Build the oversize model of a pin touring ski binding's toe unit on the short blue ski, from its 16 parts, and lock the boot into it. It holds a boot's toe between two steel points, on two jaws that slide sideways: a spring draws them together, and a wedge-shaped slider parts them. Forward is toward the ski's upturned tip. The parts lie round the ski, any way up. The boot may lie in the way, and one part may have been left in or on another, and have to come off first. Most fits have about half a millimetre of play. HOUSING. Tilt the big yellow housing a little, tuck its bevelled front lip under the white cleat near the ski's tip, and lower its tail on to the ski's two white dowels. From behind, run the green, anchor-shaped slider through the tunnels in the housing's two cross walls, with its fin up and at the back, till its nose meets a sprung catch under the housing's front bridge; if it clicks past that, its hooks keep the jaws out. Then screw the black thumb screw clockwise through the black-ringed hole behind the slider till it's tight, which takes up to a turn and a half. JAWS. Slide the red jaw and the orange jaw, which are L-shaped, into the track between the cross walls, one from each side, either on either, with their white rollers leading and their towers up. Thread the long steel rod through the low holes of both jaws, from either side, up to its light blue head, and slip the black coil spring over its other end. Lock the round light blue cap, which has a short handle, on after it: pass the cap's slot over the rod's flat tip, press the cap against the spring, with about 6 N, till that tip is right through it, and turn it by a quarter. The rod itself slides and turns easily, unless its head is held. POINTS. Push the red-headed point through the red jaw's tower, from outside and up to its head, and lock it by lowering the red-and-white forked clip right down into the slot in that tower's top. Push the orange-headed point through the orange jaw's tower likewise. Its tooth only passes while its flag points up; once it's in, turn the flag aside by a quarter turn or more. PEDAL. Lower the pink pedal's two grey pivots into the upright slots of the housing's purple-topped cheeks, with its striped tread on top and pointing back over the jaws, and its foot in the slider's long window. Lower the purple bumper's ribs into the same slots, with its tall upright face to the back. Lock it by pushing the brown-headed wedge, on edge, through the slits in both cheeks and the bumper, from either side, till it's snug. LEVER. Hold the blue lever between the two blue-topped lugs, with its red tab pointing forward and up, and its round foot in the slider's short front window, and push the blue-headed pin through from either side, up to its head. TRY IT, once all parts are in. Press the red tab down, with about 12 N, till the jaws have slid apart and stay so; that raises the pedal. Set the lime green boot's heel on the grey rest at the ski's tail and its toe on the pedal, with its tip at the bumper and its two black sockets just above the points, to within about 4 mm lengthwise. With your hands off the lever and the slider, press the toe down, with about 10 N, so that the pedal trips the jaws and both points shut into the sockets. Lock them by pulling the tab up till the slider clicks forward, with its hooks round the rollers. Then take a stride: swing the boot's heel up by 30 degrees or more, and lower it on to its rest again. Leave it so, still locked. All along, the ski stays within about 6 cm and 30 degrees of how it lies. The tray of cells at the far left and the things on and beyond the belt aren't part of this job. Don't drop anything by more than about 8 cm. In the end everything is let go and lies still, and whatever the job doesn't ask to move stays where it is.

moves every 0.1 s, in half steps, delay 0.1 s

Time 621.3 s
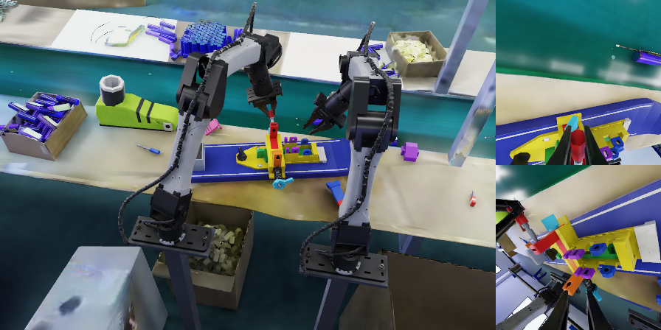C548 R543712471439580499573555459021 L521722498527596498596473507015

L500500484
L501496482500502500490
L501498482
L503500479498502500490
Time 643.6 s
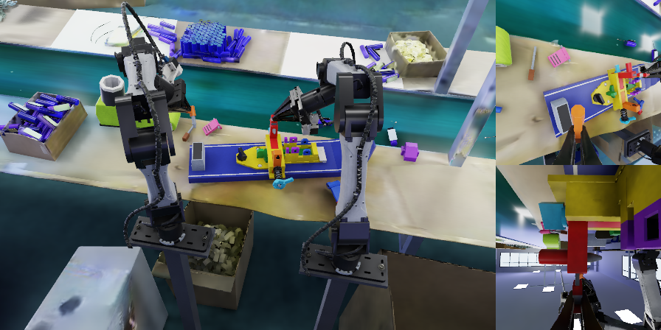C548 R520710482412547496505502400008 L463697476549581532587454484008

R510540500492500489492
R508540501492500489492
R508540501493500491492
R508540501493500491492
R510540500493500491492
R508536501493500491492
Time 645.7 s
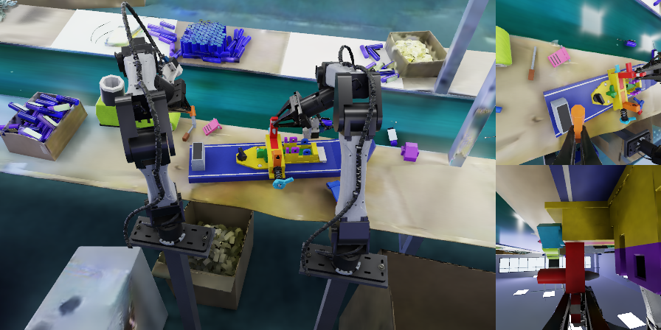C548 R521715481413550495505499400018 L463697476549581532587454484008

R496484503503500506500
R494484503503500506500
R496484503503500506500
R496486503
R498488502
R498490502
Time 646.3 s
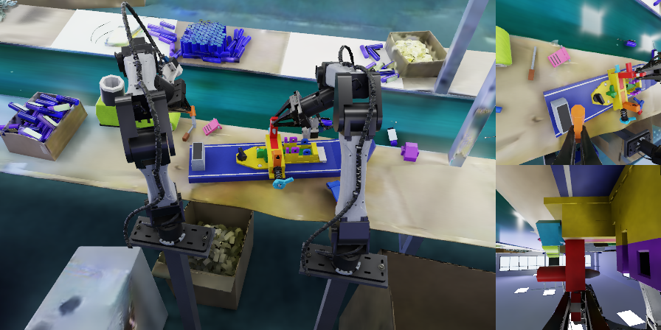C548 R520714481412548495505499400018 L463697476549581532587454484008

R500492502
R500494502
R500494500
R500496500
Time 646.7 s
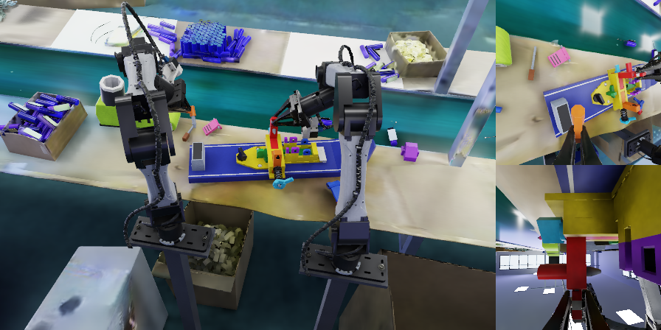C548 R520713482412548495505500400018 L463697476549581532587454484008

R500496500
R500496500
R500496500
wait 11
R508498499
R514494500
R520490501
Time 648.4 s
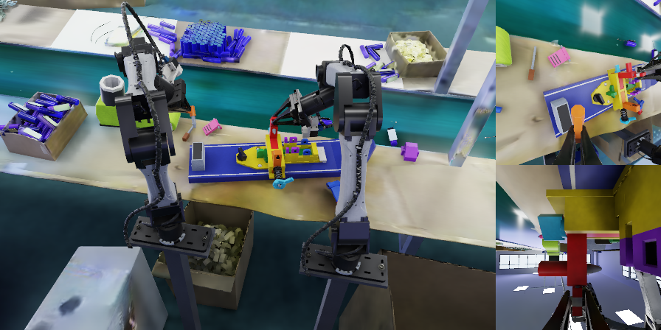C548 R520712482412548495506501400018 L463697476549581532587454484008

R526490500
R530492495502498498500
R531496493503496495500
R530502485513492490500
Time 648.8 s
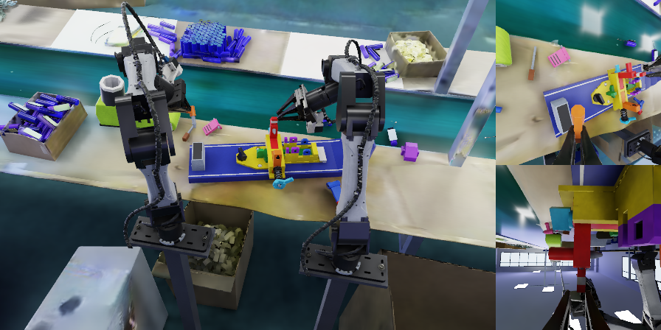C548 R525708483412548497506505400018 L463697476549581532587454484008

R531504479522490485500
R526510472528488482500 L511502494503512504493
R523514466531488479500 L521504489507524509493
R522524470531488479500 L537508476513546518493
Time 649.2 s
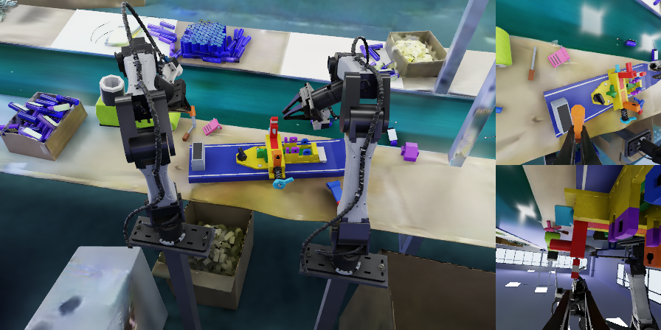C548 R528706479415552500510516402018 L463697476549581532587455481008

R520530475531488479500 L551512464518562526493
R523534478533488479500 L565514452524586535493
R525536476537488478500 L572514442531600542493
R526536472545486475500 L578518440536614547493
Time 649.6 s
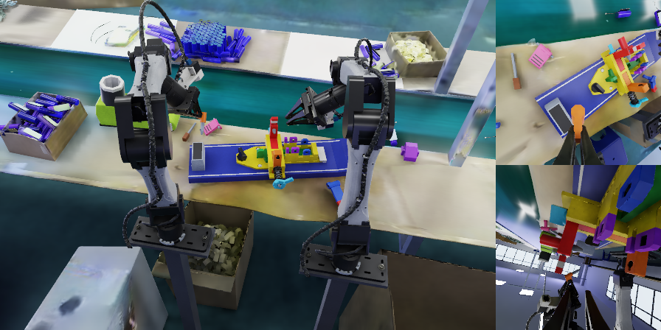C548 R530708473419559504518532407018 L476700469547586518573473438008

R528536471550484472500 L575522436536620549493
R532536469558482469500 L574522438538622551493
R534538469564480466500 L570522441538622553493
R536540468568480465500 L568522443540622553493
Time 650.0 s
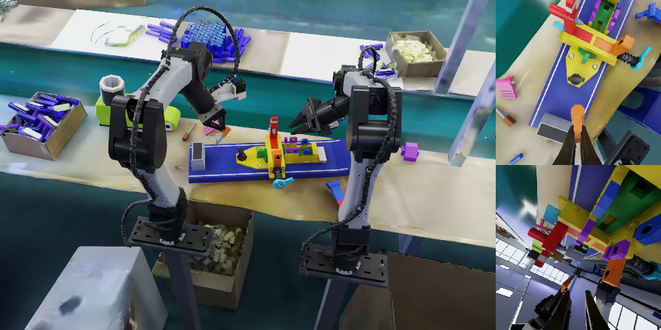C548 R533710465425565512529549418018 L490702460536593508529497404008

R536538472570480465500 L565522448540620553493
R537536478568480465500 L564524454542618552493
R535534480568480465500 L567522460543618554493
R537534476571478463500 L570516467544616550493
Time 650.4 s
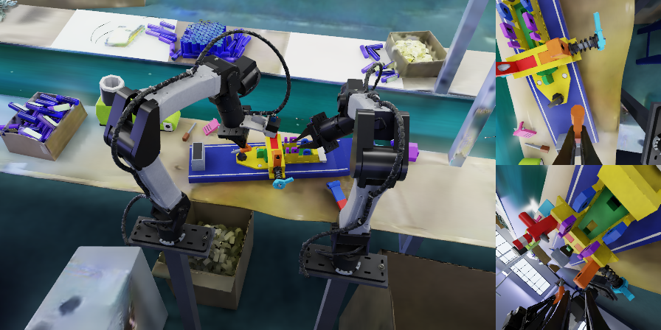C548 R537713457432568526543567440018 L503707448517598507461513409008

R538536470575478460500 L571508473543612546493
R540536470581476457500 L564506480541600540493
R538536472582476457500 L558504483536592537493
R534538483575478460500 L551502488533580531493
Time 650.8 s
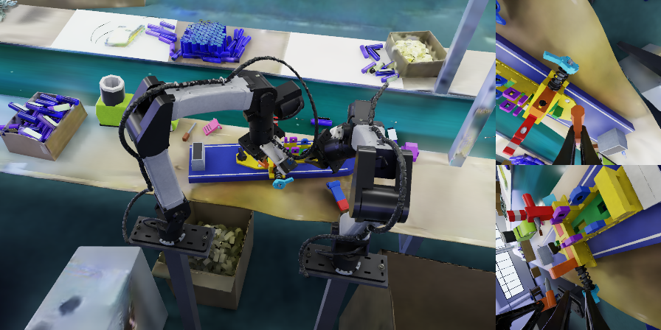C548 R541717447438566544560575471018 L515710441503598518415512448008

R529536492565480464500 L547500491529572528493
R521530503552482472500 L542500494526562524493
R515524508543486477500 L538504494524556523493
R508514511530488485500 L526512498519540515493
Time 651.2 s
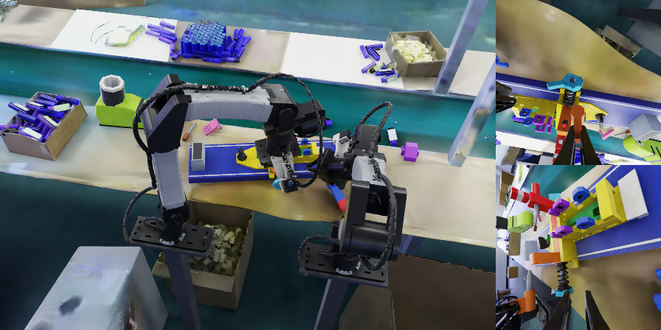C548 R544723444443561556571570496018 L523713437499596529401504485007

R504506514521492491500 L517520504514524510493
R504502514513496494500 L509514509509512505494
R504504512510498497500 L503512506507506505494
R503506508508498497500 L501508504505504503493
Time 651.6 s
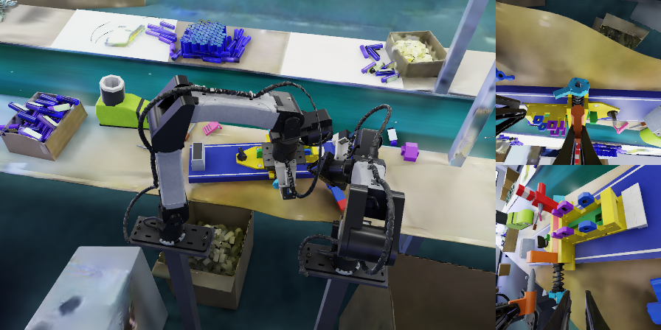C548 R544722444444559557573568501018 L524714437500595532400503491008

R503506508506498497500 L498506502505502503493
R501508506 L498506500503502506493
R501506504 L496504501503502506493
R500504502 L498504500
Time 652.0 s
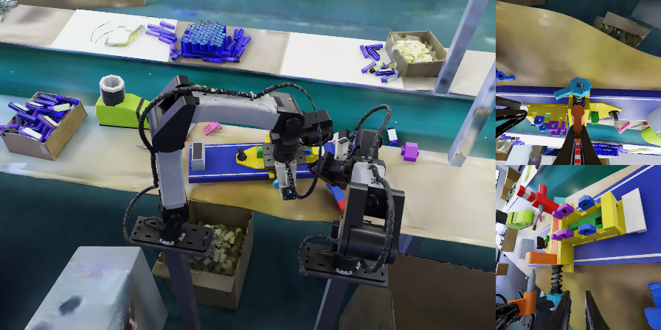C548 R545723445444559558574567504018 L525715438500594533400502492008

hold
hold
hold
hold
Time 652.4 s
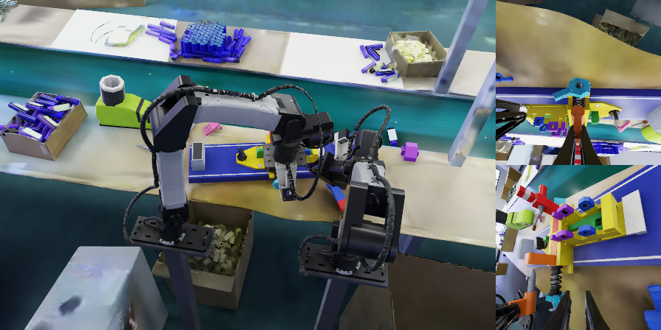C548 R545723445444558559574567504018 L525715438499594534400502493008

hold
hold
hold
hold
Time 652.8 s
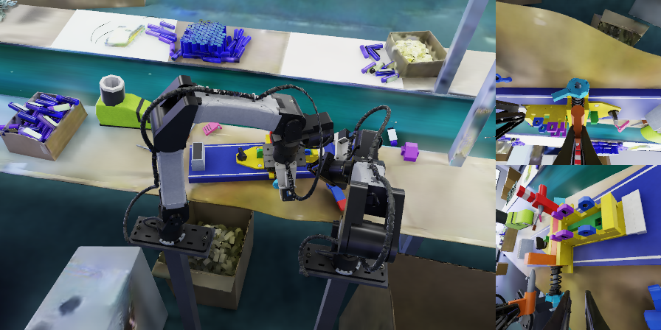C548 R545723445444558559574567504018 L524715438498594534400501493008

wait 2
L501500504500502498493
L500502510500504498493
L500502512
L502502512
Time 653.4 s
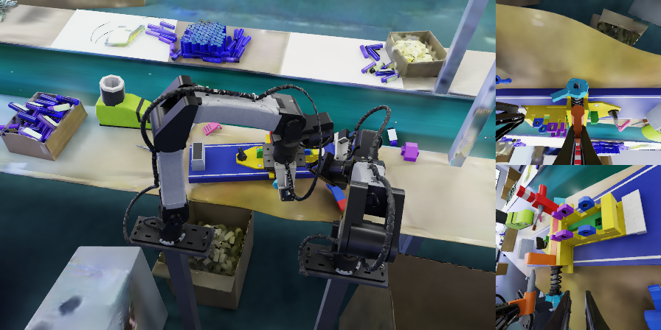C548 R545723445444558559574567504018 L524715438498594534400500495008

L502502510
L501502508
L501502506
L501502506
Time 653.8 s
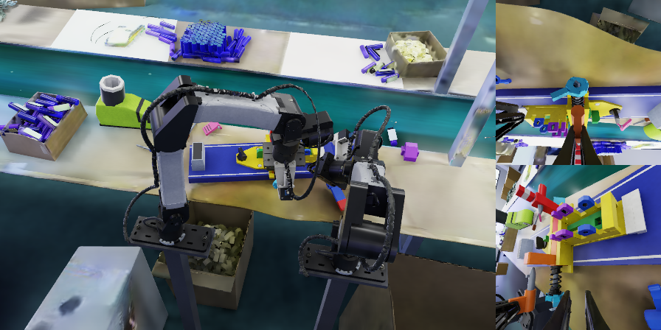C548 R545723445444559558574567504018 L524715439498594534400500496008

L501502506
L501502504
hold
hold
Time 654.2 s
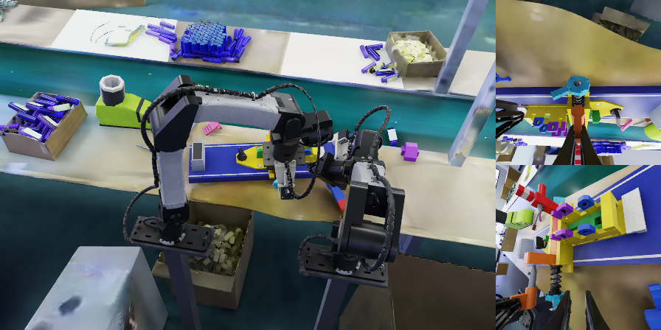C548 R545723445444559558574567504018 L524715439499594534400500495008

hold
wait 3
L498496500
L498496502
L498498502
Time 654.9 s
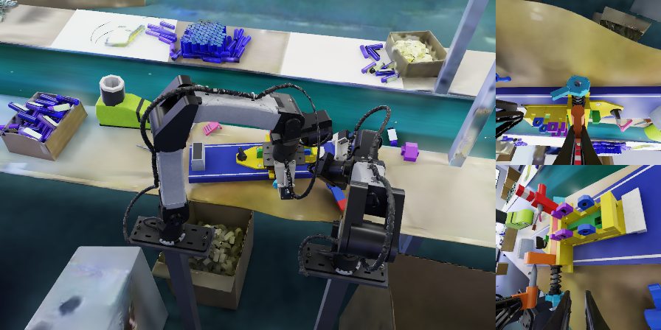C548 R545723445444559558574567504018 L524715440499594534400501495008

L499500504
hold
L501500504
L501500506
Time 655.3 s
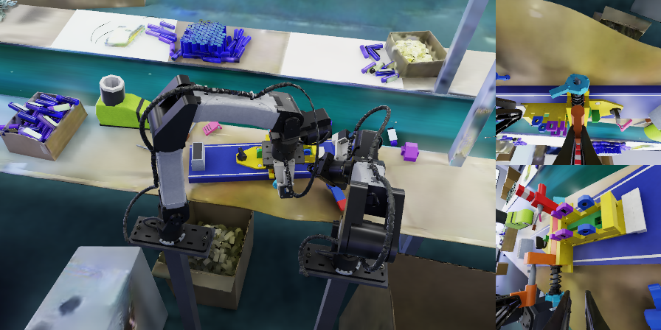C548 R545723445444559558574567504018 L524715440499594534400501495008

L501500508
L502500510
L502500512
L502498516502500502493
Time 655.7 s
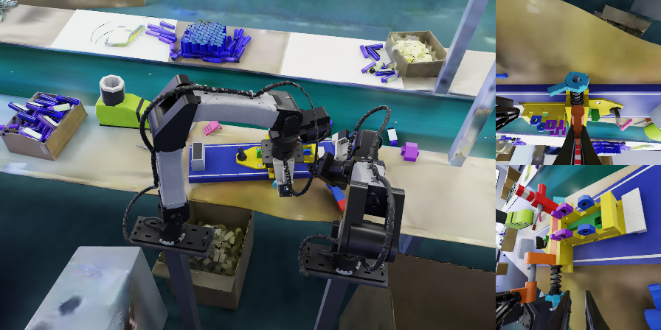C548 R545723445444559558574567504018 L523715442499594534400501495008

L502498514
L503498518
L503498520
L503496522504500501493
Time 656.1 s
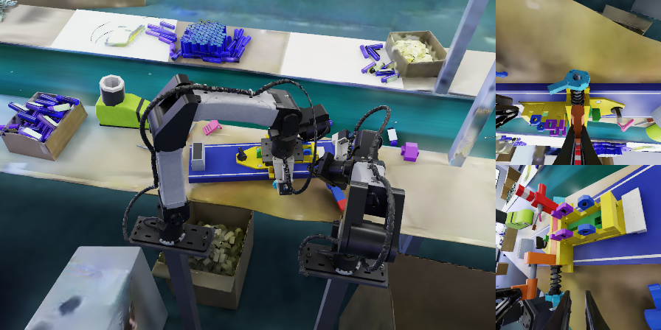C548 R545723445444559558574567504018 L524715443500594533400502495008

L501496522
L502498524
L502498526
L502498526
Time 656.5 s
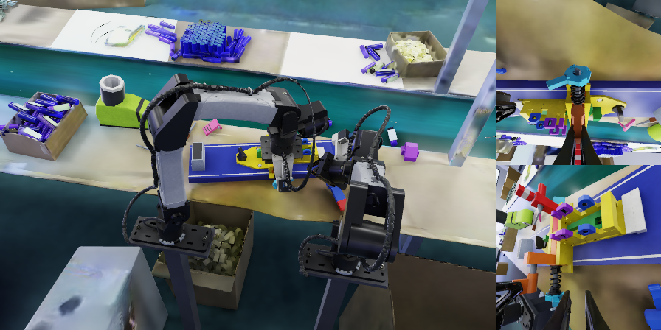C548 R545723445444559558574567504018 L523715445501594533400503495008

L502498528505498503493
L502498528505498503493
L502496526507498505493
L504496524509498505493
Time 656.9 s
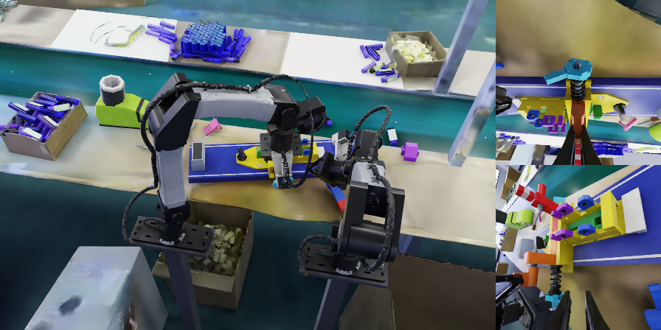C548 R545723445444559558574567504018 L523715447501594533400503495008

L503496520509498505493
L503496520509498505493
L503496520509498505493
L503496520509498505493
L503496520509498505493
L503496520509498505493
L502494516507498503493
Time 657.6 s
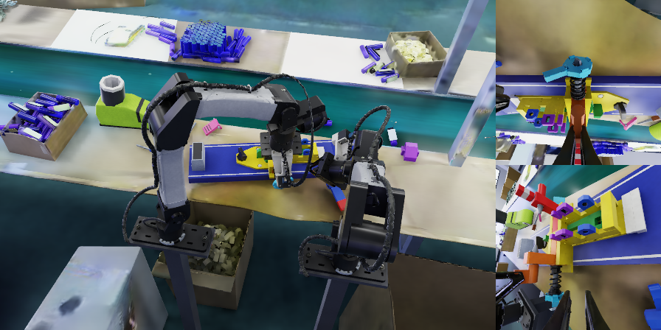C548 R545723445444559558574567504018 L523715448500594534400502495008

L502494514507498503493
L502494514506498501493
L502496512506498501493
L500496510506498501493
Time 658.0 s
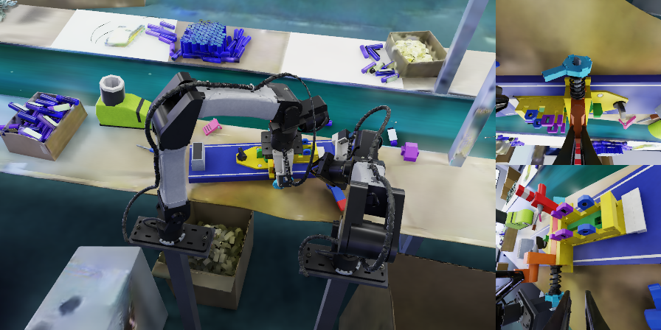C548 R545723445444559558574567504018 L524715448499594533400500495008

L500496510506498501493
L500496510506500501493
L498496510508498485493
L495496509508498471493
L495498509510498458493
L495496509507498452493
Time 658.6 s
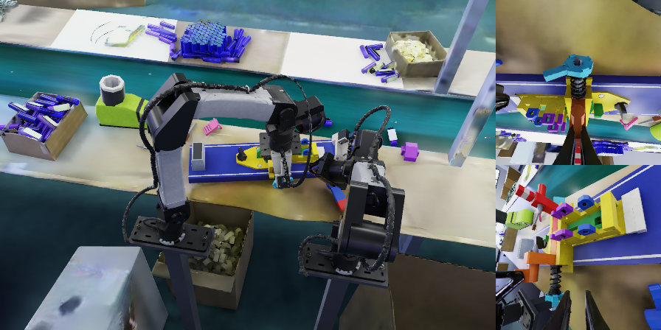C548 R545723445444559558574567504018 L523715448508593536401510496008

L498496510505498451493
L496496511505498451493
L495496509505498451493
L495496509505498451493
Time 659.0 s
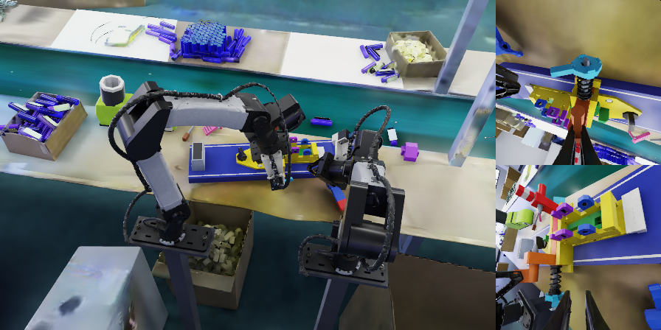C548 R545723445444559558574567504018 L522716448532587537407536497008

L497498507503498451493
L497500505501498451493
L496502503501500451493
L498504498498500450493
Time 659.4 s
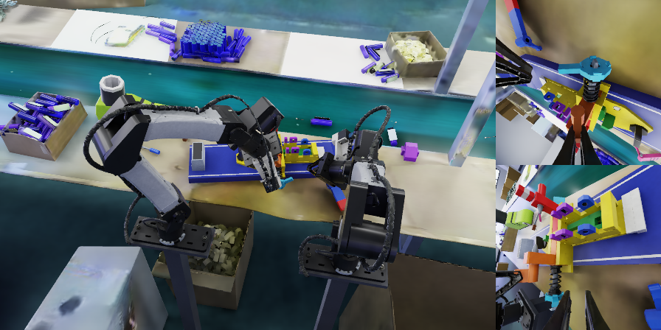C548 R545723445444559558574567504018 L521716448550578538416555497008

L498504498499500456493
L500504500500500460493
L500504500499500464493
L500504500499500464493
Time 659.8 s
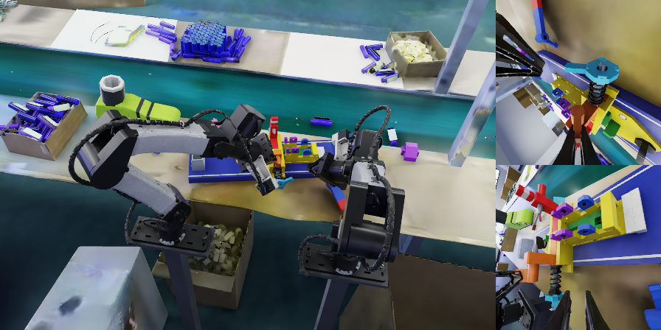C548 R545723445444559558574567504018 L521716448564567538428570498008

L500504500498500462493
L500504500498498462493
L500504500497498464493
L500504500497498468493
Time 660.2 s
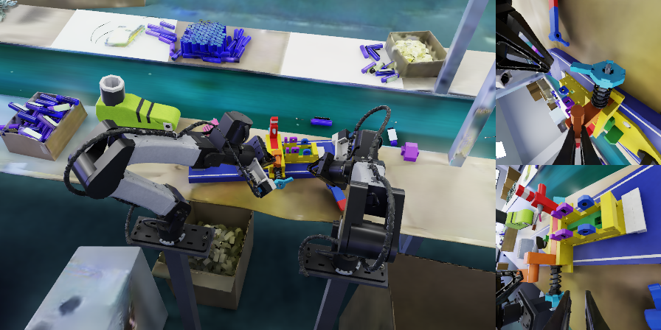C548 R545723445444559558574567504018 L520717448575554539442581499008

L500502500497500470493
L500504500497500470493
L500504500497500470493
L500502500499500470493
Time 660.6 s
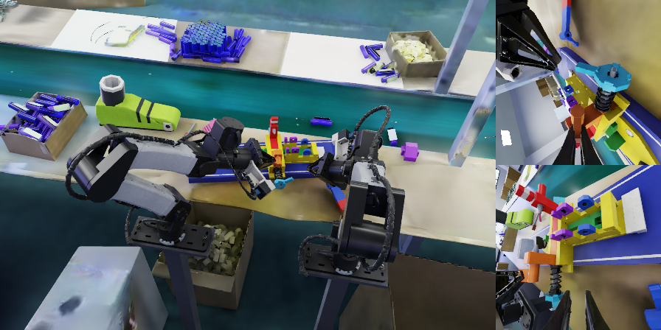C548 R545723445444559558574567504018 L520717448581544539452588499008

L500498500499500470493
L500498500499500470493
L500496500498498476493
L500496500500498484493
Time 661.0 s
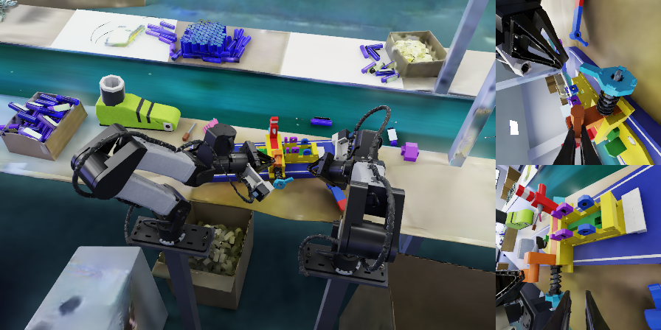C548 R545723445444559558574567504018 L520718448585535539462592500008

L500496500498498490493
L500496500499500492493
L500496500499500494493
L500496500499500494493
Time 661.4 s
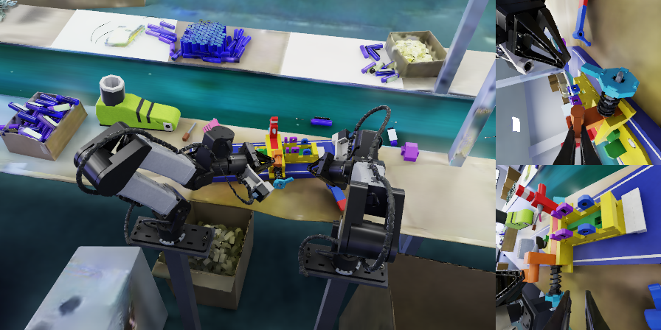C548 R545723445444559558574567504018 L520718448586534539463593499008

L500496500499500494493
L500496500499500494493
L500496500499500496514
L500498500500500500514
L502498498500500500511
L513492478499512496500
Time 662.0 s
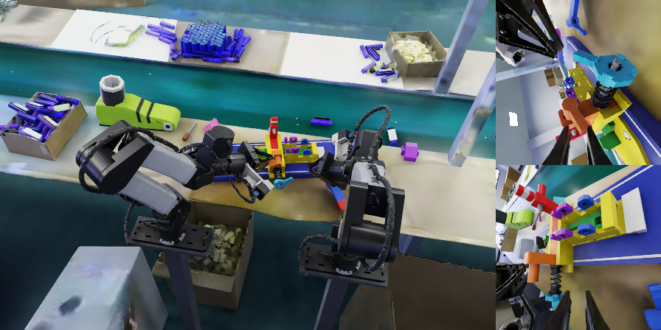C548 R545723445444559558574567504018 L518719453580537548460592497020

L518492469497518492500
L519492465497522492500
L521492462495524493500
L519492463495524493500
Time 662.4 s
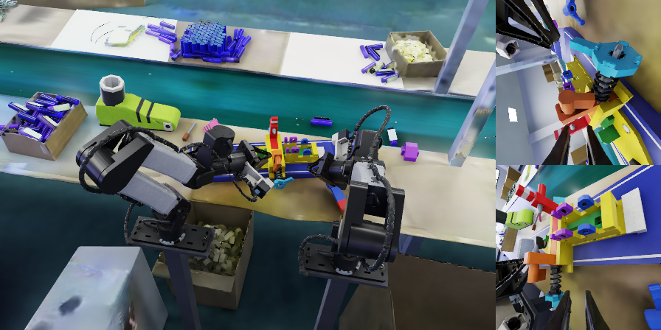C548 R545723445444559558574567504018 L518719453579536549460592497020

L517494467495522493500
L514498472495518495500
L511502478495514497500
L506502485498508498500
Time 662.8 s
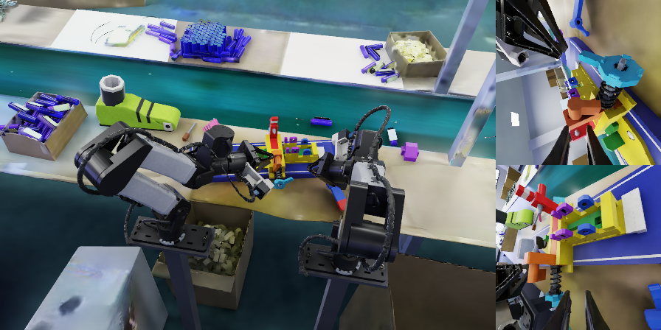C548 R545723445444559558574567504018 L519718450584535543462593498020

L504502489
L501504494
L498504498
L496504501
